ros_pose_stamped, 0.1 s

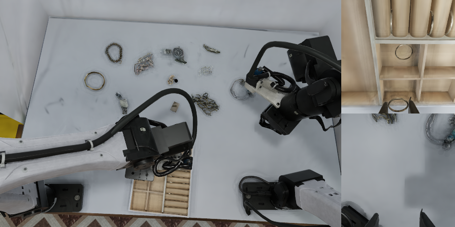R 181 -255 135, 11 12 -99, 71 -71 -1, 40. L 87 50 53, 0 2 -100, -99 11 0, 18. Camera -1 2 702, 32 -3 -95, -1 -100 3
right_pose: {position: {x: 0.1812, y: -0.2550, z: 0.1354}, orientation: {x: -0.921, y: -0.381, z: -0.075, w: 0.035}}
right_gripper: {position: 0.0397}
left_pose: {position: {x: 0.0869, y: 0.0502, z: 0.0526}, orientation: {x: -0.667, y: 0.745, z: 0.007, w: 0.009}}
left_gripper: {position: 0.0184}

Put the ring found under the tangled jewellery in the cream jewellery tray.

right_pose: {position: {x: 0.1814, y: -0.2551, z: 0.1353}, orientation: {x: -0.921, y: -0.381, z: -0.075, w: 0.035}}
right_gripper: {position: 0.0403}
left_pose: {position: {x: 0.0869, y: 0.0509, z: 0.0428}, orientation: {x: -0.668, y: 0.744, z: 0.009, w: 0.011}}
left_gripper: {position: 0.0044}
